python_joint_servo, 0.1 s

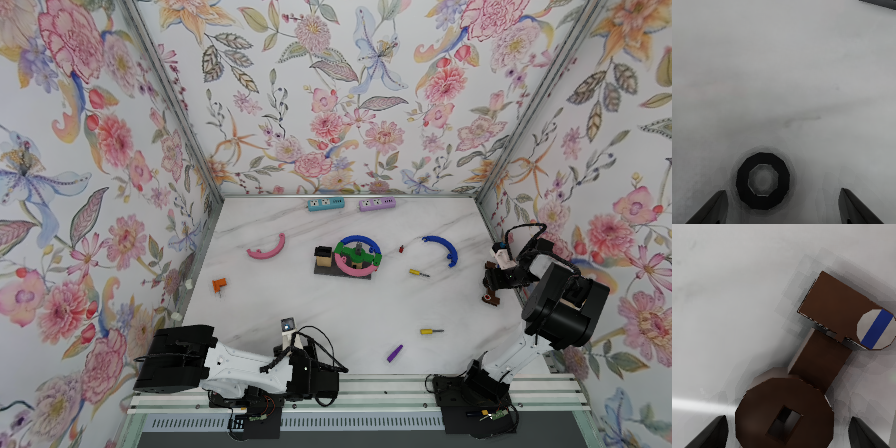R joints -35 103 62 -34 -13 -39, 323 -483 30, 34 4 -94, 11 -99 0, 68. L joints -91 73 27 -53 -46 -108, 120 179 45, 73 10 -67, 20 -98 7, 63. Camera -128 70 892, 63 -1 -77, -1 -100 0
right.servo_j([-0.608, 1.797, 1.089, -0.599, -0.229, -0.688])
right.gripper.move(0.068)
left.servo_j([-1.585, 1.276, 0.468, -0.929, -0.808, -1.884])
left.gripper.move(0.063)

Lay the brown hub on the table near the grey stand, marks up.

right.servo_j([-0.602, 1.812, 1.073, -0.562, -0.229, -0.688])
left.servo_j([-1.587, 1.284, 0.453, -0.982, -0.832, -1.893])
left.gripper.move(0.062)
